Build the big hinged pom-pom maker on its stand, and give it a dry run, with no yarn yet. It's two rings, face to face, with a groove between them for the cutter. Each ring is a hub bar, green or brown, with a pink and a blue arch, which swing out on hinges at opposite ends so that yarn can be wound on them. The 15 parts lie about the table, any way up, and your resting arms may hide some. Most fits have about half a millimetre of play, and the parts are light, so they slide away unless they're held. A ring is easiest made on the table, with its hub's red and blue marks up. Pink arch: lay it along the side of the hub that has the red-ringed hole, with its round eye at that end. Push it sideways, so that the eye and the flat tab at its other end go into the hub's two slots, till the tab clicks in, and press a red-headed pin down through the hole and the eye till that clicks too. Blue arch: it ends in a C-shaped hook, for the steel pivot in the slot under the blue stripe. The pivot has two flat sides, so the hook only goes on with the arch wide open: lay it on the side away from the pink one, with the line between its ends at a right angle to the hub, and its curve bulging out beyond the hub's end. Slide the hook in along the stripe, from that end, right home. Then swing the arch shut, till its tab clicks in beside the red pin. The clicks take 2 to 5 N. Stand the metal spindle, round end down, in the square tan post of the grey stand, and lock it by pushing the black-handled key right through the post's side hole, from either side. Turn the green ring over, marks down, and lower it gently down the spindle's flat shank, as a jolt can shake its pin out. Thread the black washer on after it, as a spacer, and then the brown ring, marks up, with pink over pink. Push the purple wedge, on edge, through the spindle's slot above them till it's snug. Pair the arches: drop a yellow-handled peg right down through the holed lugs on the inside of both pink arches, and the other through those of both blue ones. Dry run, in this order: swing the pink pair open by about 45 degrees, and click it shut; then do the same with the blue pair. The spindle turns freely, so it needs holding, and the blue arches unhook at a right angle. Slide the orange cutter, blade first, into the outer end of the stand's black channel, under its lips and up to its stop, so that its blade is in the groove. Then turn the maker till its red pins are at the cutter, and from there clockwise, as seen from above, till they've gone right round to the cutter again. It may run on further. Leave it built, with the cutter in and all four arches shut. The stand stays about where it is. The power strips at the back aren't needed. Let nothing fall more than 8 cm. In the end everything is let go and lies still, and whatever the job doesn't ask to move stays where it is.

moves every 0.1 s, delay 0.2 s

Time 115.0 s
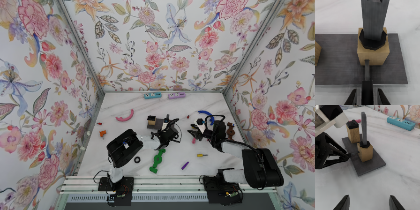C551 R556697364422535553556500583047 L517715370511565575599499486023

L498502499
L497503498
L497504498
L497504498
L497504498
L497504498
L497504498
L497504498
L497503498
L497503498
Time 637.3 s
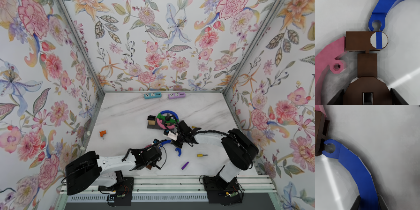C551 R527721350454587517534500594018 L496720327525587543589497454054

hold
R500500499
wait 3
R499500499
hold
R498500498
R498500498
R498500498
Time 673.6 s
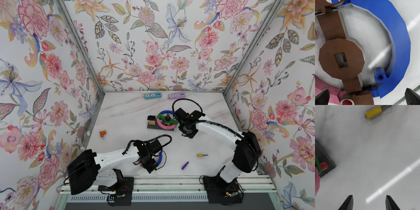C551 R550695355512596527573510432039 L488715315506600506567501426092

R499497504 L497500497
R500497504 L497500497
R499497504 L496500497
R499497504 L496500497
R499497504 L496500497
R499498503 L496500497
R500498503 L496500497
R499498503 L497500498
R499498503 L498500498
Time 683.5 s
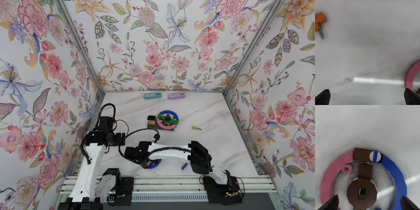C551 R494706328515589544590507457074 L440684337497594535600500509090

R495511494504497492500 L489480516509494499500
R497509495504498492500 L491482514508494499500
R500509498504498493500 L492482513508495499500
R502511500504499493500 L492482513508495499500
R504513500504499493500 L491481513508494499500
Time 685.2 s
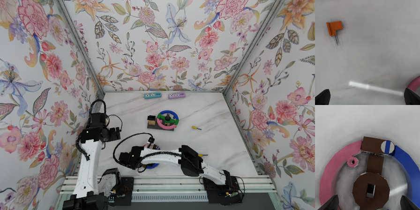C551 R489713326520586548591502459074 L433680342493592540597497523090

R502500501 L498486508506498500500
R503500500 L498486508506498500500
R502500500 L498486508506498500500
R502500500 L498488507505498500500
R503500500 L498493505504498500500
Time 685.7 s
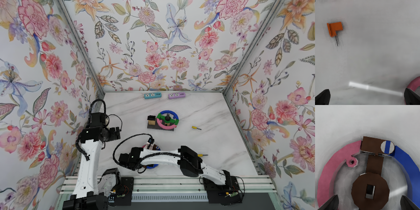C551 R489713326520585549591502460074 L432678342493591541597497524090

R502500500 L499497502
R502500500 L499498501
R502500500
R502500500
R502500500
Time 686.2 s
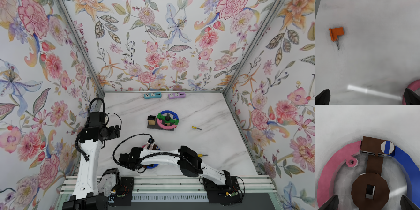C551 R489713326520585549591502460074 L432676344493590544597496525090

R502500500
R502501500499503500500
R502503500497505501500
R501504500494509503500
R501507499491512504500
R501508498490513504500
R503508499489513503500
R504507498491509502500
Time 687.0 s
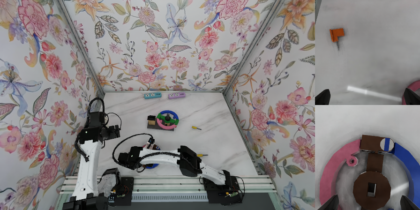C551 R488713326521586546589503454074 L432676344493589545597496525090

R504505496493506501500
R504504495495504500500
R503503496496502500500
R503503496496502500500
R502503497496502500500
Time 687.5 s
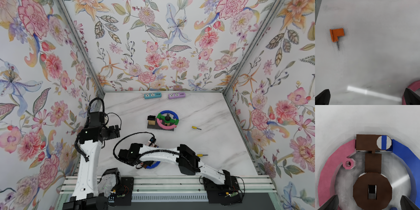C551 R488714326522589540584503447074 L432676344493589545597496525090

R502503497496502500500
R502503497496501500500
R502503497496501500500
R502503497496501500500
R502503497496501500500
R502503497496501500500
R502503498497501500500
R502502499
R502501500
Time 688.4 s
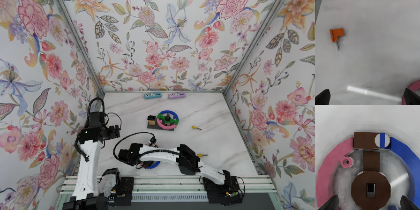C551 R488715326522590538584502446074 L432676344493589545597496525090

R502501500
R502501500
R502501501
R502501501
R502501501
R502501501
R502501501
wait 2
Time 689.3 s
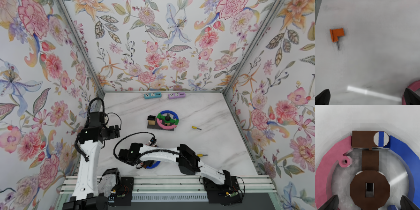C551 R489715325522590537584502445074 L432676344493589545597495525090

hold
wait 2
R500503502500500500494
R501507503500500500494
R501507504
R499508504
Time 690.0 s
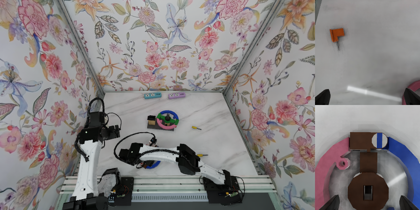C551 R489716326523590536583501445071 L432676344493589545597495525090

R497506503
R497507502
R497508502
R496505502
R496503502
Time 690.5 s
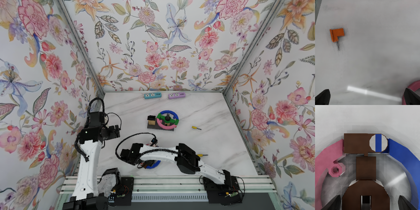C551 R491720326525590536583500444069 L432676344493589545597495525090

R497503502
R498502502
R498500502
R497499502
R498499501
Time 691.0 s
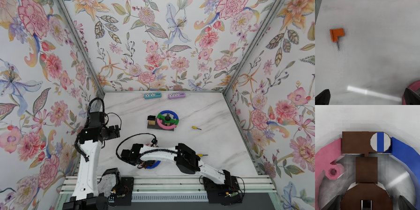C551 R490721327524590536583500444069 L432676344493589545597495525090

R497499501
R497499501
R498498501
R498498501
R498498501
R498498501
R498498501
R498498501
R498498501
R498498501
R498498500
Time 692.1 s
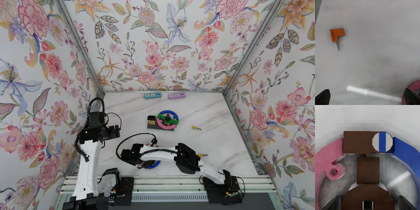C551 R490722327524590536583500444069 L432676344493589545597495525090

R499498501
R499498501
R499498501
R499498500
R499498500
R499498500
R499498500
R499498500
R499498500
R499498500
R499498500
R499498500
R499498500
R499498500
R499498500
R499498500
R499498500
R499498500
R499498500
R499498500
R499498500
R499498500
R499498500
R499498500500500501460
R499498500500500501460
R499498500500500501460
R499498500500500501460
R499498500500500501460
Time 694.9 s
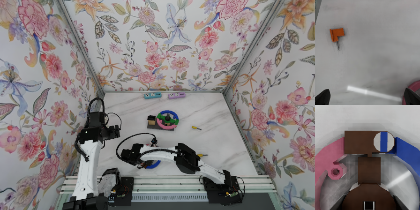C551 R490722327523590536583501445054 L432676344493589545597496525090

hold
R500498500
R500498500
hold
hold
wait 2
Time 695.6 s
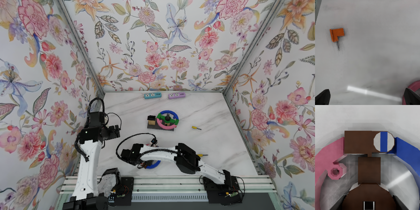C551 R490722327523590536583501445054 L432676344493589545597496525090

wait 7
R501493500
R501486500
R501470501500498499490
R502455502500496499490
R504444507501490499490
R510440511501484498490
R515442517501478497490
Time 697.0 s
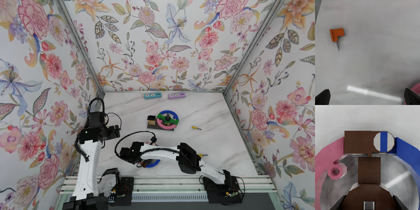C551 R489716327521591536584502446054 L432676344493589545597496525090

R516446522502474496490
R518455527503472495490
R516463530503471495490
R514470533504470496490
R511472535504469497490
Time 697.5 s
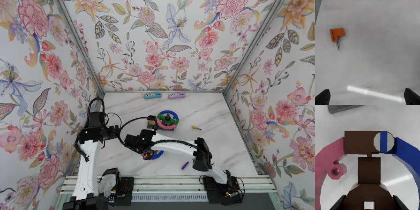C551 R495691333509592539595503470054 L432676344493589545597496525090

R509475537504468499490
R506476537504468500490
R505480537503468501490
R504483537502467501490
R502486537502467501490
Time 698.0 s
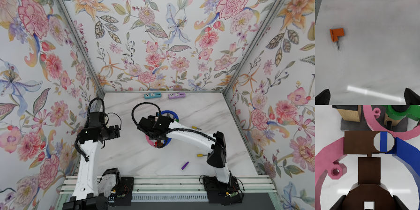C551 R505680347499591542600499503054 L432676344493589545597496525090

R502487537502467502490
R501490536502466502490
R500491535502466503490
R499492534502465504490
R497493533503465504490
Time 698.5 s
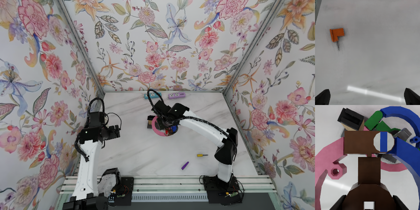C551 R514675361488592538593498536054 L432676344493589545597496525090

R496494531503465505490
R494494530503465505490
R491495529504465506490
R489498529503465506490
R488508525501466504490
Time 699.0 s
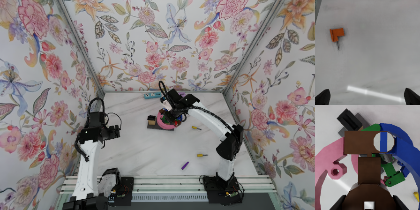C551 R521674371477593530578499563054 L432676344493589545597496525090

R488514523500467503490
R487516518500474503490
R486515515500481503490
R484513513500487504490
R483511514500490505490
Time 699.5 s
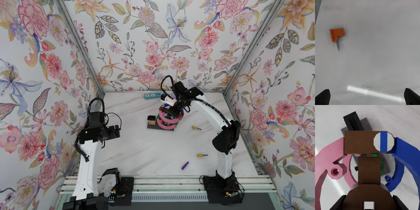C551 R524674380467592521550499586054 L432676344493589545597496525090

R485511514500493505490
R486511514500495505490
R486511515500497504490
R485512516500497505490
R484511515500498505490
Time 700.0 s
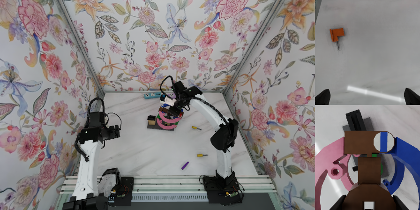C551 R524676382465592518543499590054 L432676344493589545597496525090

R485510513500498505490
R485507512500498505490
R485506512501498505490
R485506511501498505490
R485507511500498505490
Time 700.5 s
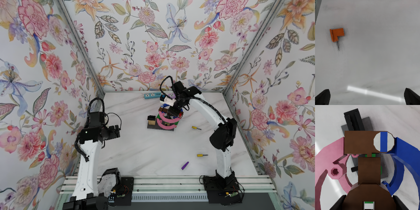C551 R523677383465592517542499591054 L432676344493589545597496525090

R485507511500498505490
R485507511500498505490
R485507510500498505490
R486507510500498505490
R488506509500499504490
R489504508501499504490
R490503508501499504490
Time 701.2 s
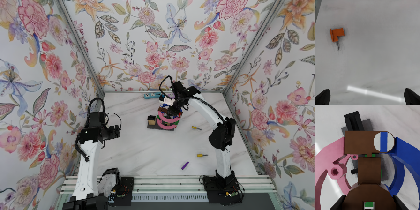C551 R522678384464592517542500591054 L432676344493589545597496525090

R490503508501499504490
R490503507501499504490
R490504507501499504490
R490504507501499503490
R491504507500499503490
R491504506500499503490
R491504506500499503490
R491504506500499503490
R491504506500499503490
R491504506500499503490
R491504506500499503490
R491504506500499503490
R492504505
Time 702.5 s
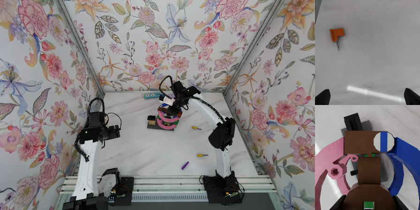C551 R522678385463591517542499591054 L432676344493589545597496525090

R494502504
R496499503
R497498502
R498499502
R498499502
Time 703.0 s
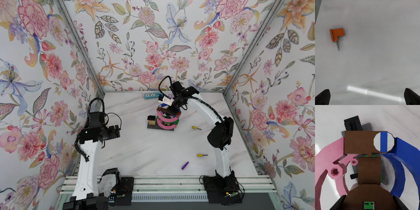C551 R520679386462591516541501591054 L432676344493589545597496525090

R498499502
R498499502
R498499501
R498499501
R498499501
R499499501
R499499501
R498499501
R498499501
R499499501
R498499501
R499499501
R499499501
R499502502
R499505502
R499508502
R500511500
R501512499
R501510500
R500507500
R500503500
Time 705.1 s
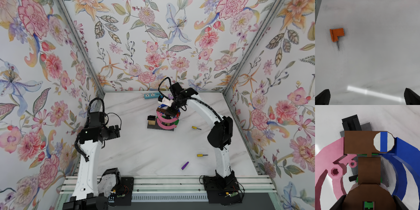C551 R520682386462591516541501591054 L432676344493589545597496525090

hold
R501497499
R501496499
R501496498
R501495498
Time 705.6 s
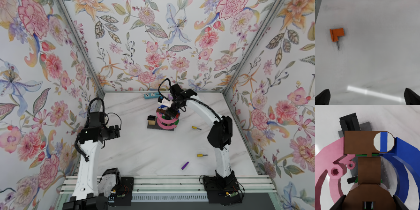C551 R520685387462591516541501591054 L432676344493589545597496525090

R501495498
R501495498
R501495498
R501495498
R501494499
R500492499
R500492499
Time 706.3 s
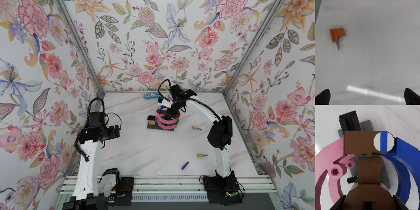C551 R520686386462591516541501591054 L432676344493589545597496525090

R501493499
R501494499
R501494499
R501495499
R501495499
R501495499
R501495499
R501495499
R501495499
R501495499
R501496499
